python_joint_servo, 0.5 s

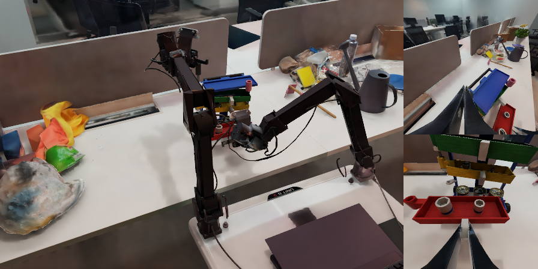R joints 72 114 76 -18 60 52, 288 68 110, 89 -2 -45, -2 -100 0, 12. L joints -5 98 102 -27 45 19, 473 145 364, 58 -76 -30, -80 -60 0, 0. Camera -663 619 930, 73 -32 -60, -40 -92 0
right.servo_j([1.257, 1.987, 1.327, -0.314, 1.051, 0.906])
right.gripper.move(0.012)
left.servo_j([-0.084, 1.712, 1.782, -0.478, 0.784, 0.333])
left.gripper.move(0.000)

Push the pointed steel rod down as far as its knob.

right.servo_j([1.141, 2.009, 1.343, -0.263, 1.085, 0.877])
right.gripper.move(0.000)
left.servo_j([-0.086, 1.712, 1.774, -0.491, 0.781, 0.337])
